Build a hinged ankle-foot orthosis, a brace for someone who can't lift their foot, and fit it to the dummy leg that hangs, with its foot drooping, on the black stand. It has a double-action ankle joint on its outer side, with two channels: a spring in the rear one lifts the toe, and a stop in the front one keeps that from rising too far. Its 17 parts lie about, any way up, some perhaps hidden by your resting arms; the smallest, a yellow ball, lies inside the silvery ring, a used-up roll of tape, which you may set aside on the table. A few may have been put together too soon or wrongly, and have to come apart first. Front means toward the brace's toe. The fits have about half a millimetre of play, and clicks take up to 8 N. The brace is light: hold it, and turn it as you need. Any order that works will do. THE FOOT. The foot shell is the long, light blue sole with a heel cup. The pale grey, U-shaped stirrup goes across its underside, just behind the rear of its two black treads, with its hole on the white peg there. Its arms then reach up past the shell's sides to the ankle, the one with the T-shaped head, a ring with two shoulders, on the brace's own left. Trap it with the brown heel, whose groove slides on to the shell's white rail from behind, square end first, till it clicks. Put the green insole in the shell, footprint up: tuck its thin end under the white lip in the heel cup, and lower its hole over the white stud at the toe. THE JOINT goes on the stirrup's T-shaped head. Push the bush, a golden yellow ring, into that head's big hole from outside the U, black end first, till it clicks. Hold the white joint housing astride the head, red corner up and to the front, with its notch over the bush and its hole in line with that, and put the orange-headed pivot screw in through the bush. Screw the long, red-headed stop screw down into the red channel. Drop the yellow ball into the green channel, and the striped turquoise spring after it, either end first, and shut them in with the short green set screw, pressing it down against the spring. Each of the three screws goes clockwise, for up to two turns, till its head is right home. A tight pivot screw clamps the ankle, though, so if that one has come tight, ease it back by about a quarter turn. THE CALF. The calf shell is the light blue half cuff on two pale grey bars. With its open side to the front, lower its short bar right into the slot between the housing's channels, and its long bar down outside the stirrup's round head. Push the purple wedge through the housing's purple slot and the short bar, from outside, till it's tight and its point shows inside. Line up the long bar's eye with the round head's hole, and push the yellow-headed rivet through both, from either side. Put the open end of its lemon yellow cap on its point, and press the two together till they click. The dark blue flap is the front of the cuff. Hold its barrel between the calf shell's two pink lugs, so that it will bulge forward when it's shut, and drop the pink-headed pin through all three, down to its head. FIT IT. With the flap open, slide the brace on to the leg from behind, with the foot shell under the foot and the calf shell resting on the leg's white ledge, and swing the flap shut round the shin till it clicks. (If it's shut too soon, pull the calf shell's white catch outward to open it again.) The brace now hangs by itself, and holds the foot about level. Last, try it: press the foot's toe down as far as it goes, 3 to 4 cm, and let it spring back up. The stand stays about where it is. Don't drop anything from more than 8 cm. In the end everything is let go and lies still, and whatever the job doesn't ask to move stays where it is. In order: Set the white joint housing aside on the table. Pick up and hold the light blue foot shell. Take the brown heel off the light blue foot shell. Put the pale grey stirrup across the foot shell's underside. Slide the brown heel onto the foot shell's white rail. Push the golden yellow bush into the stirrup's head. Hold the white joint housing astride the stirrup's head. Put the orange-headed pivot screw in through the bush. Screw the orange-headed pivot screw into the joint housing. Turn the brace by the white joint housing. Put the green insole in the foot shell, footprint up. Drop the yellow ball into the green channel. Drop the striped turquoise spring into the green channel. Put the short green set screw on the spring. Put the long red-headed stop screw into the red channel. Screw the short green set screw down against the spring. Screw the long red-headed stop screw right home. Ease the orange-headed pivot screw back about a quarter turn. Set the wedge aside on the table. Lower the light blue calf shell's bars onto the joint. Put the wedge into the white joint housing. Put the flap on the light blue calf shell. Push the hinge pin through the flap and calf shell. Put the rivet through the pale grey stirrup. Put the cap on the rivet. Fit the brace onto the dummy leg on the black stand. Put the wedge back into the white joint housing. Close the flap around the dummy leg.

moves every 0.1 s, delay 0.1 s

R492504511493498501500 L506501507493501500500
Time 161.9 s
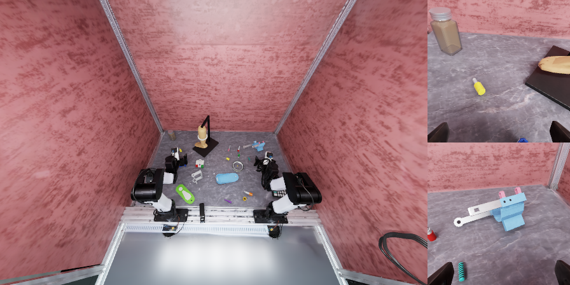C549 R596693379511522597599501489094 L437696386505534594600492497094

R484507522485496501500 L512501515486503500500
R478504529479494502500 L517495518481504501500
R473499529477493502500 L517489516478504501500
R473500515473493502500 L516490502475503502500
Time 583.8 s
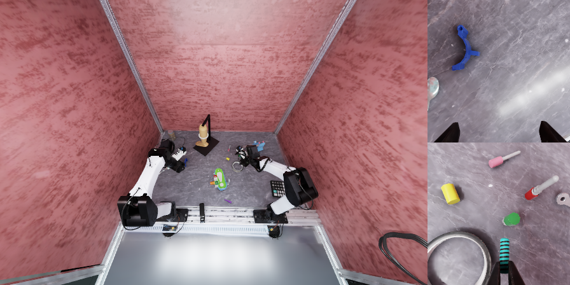C549 R555700380480578559572471563008 L445680350519594527585498447074

R480478482499482478494
R480478482499481478494
R480478482499481478494
R481480482499481477494
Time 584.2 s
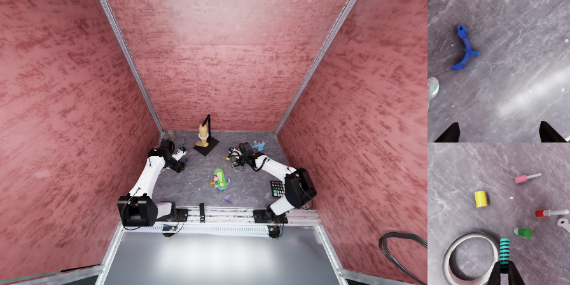C549 R544692376482581556551459576008 L445680350519594527585498447074

R483484481499482477494
R485489480498482476494
R487493479498482475494
R488493479498481475494
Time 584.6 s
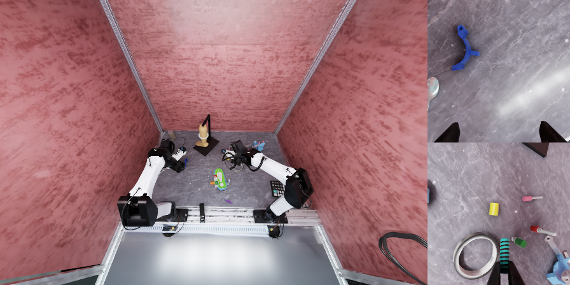C549 R535685372486584553526452583008 L445680350519594527585498447074

R489494478499481475494
R491494478500481475494
R493495477501481475494
R494495478502481475494
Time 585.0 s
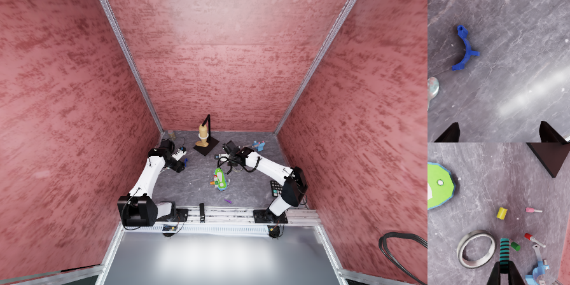C549 R527682366491586551499449586008 L445680350519594527585498447074

R495496478502481476494
R495496478503481476494
R496496477503481476494
R497497476504481475494
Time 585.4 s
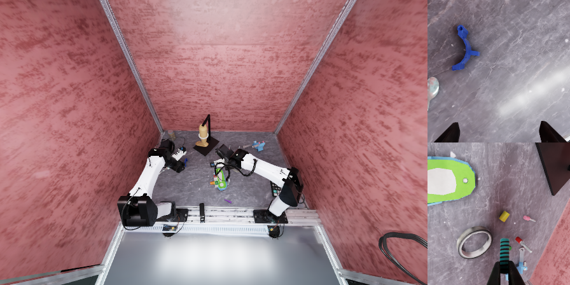C549 R521680359496586551472450582008 L445680350519594527585498447074

R498497477505480475494
R499498477505480475494
R499497478505480476494
R498497478505481476494
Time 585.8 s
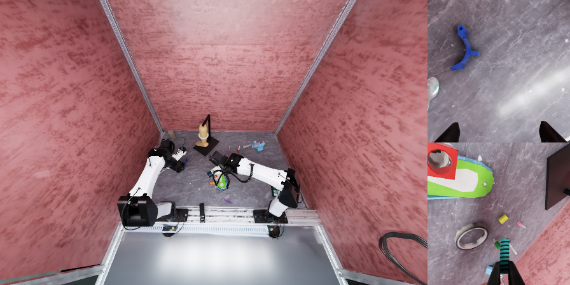C549 R517679350499584554446454571008 L445680350519594527585498447074

R498496478506480476494
R498497478506480475494
R500497478506480475494
R499496479507480475494
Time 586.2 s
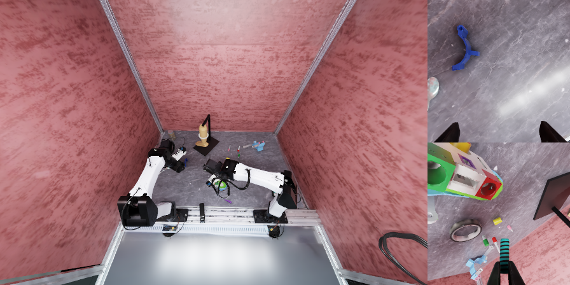C549 R511677342501582557425463555008 L445680350519594527585498447074

R500496479507480475494
R499495480507480475494
R500495480507480475494
R500495480507479474494
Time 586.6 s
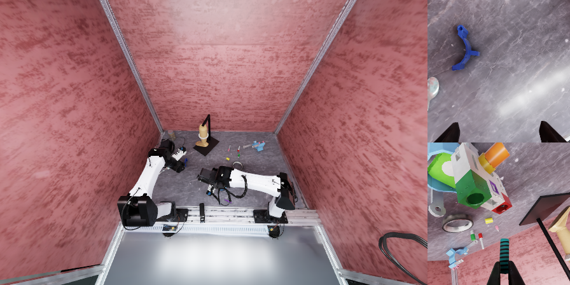C549 R507676335502580561410475536008 L445680350519594527585498447074

R501496481508480474494
R502497483508481476494
R504497488507485479494
R508502495506490483494
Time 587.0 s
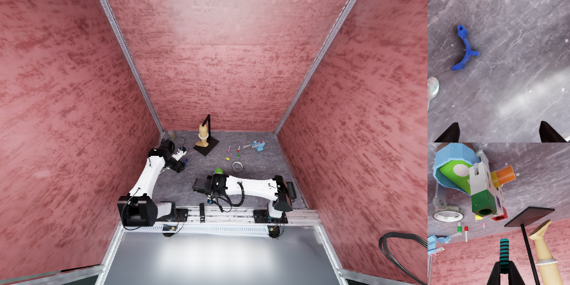C549 R503676327502577564402488517008 L445680350519594527585498447074

R509505500505494486494
R510508502505496488494
R510511501505496489494
R511512501505497489494
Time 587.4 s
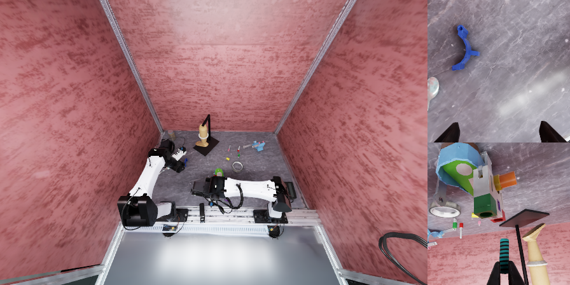C549 R502677327503576565401492513008 L445680350519594527585498447074

R511514500504497489494
R511513501504497490494
R511511501504497490494
R511509501504498491494
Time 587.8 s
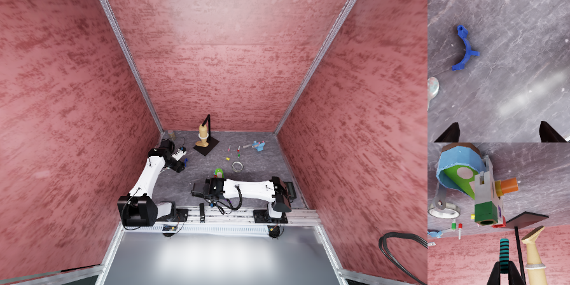C549 R502679326503576565401494511008 L445680350519594527585498447074

R511506501504498491494
R511506502504498491494
R512506502504498491494
R513506502504499491494
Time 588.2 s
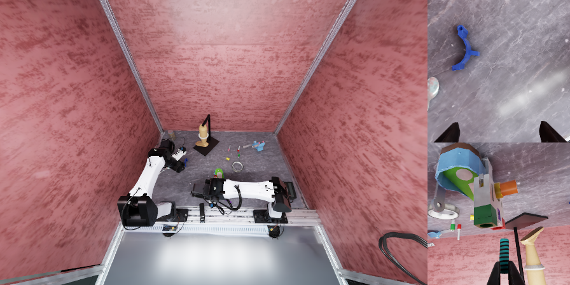C549 R502680326503576565401495511008 L445680350519594527585498447074

R511504501504499492494
R507501501503499495494
R505500501502500496494
R504501501
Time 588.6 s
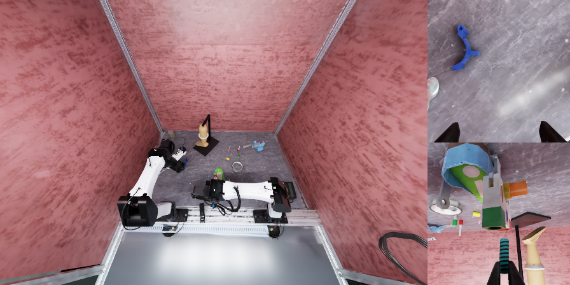C549 R504681327506573568400500509008 L445680350519594527585498447074

R502500500
hold
hold
hold
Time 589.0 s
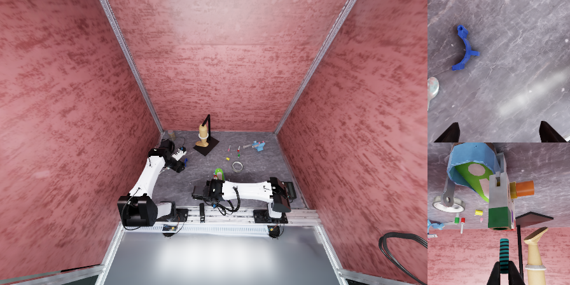C549 R505681327508573568400502509008 L445680350519594527585498447074

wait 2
R500502499
R500504498
R501507498499500501494
R502509498
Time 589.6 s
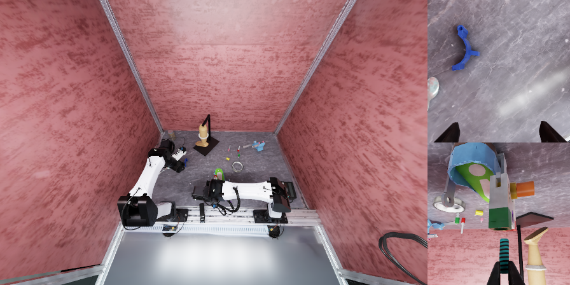C549 R505681326508573568400502509008 L445680350519594527585498447074

R502510500
R500509502
R500508502
R501508502
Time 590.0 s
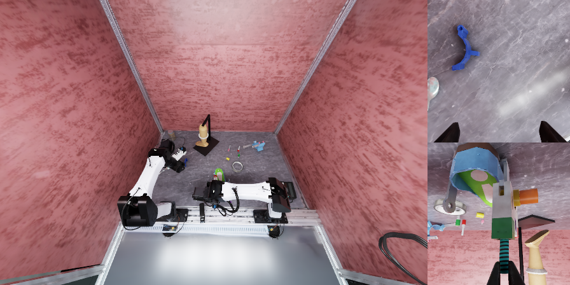C549 R506684326508573568400503509008 L445680350519594527585498447074

R501508501
R500508500
R499505500
R500504500
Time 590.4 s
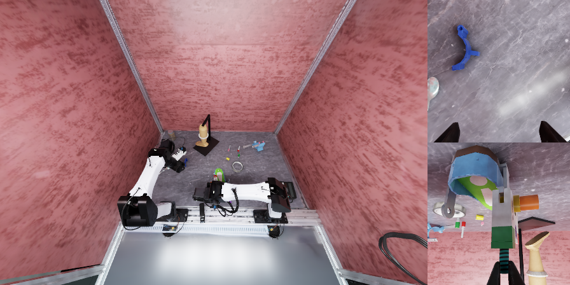C549 R506686326508573568400502509008 L445680350519594527585498447074

R500503500
R501503500
R501503500
R501503500
